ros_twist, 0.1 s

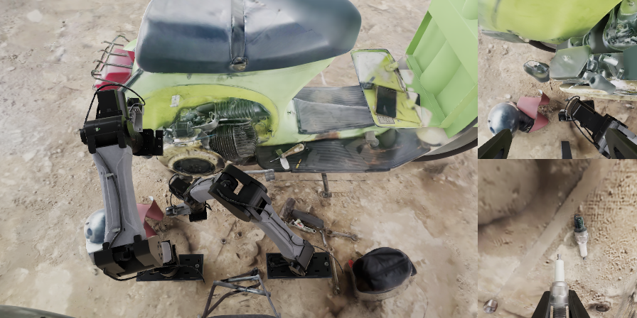R 222 148 80, 6 10 -99, 98 16 8, 18. L 277 258 491, 47 1 -88, 3 -100 0, 92. Camera -155 8 1142, 51 -2 -86, -2 -100 2

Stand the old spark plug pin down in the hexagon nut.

right_twist: {linear: {x: 0.013, y: -0.043, z: 0.025}, angular: {x: -0.64, y: -0.14, z: 0.15}}
right_gripper: {position: 0.000}
left_twist: {linear: {x: 0.000, y: 0.000, z: 0.000}, angular: {x: 0.00, y: 0.00, z: 0.00}}
left_gripper: {position: 0.092}
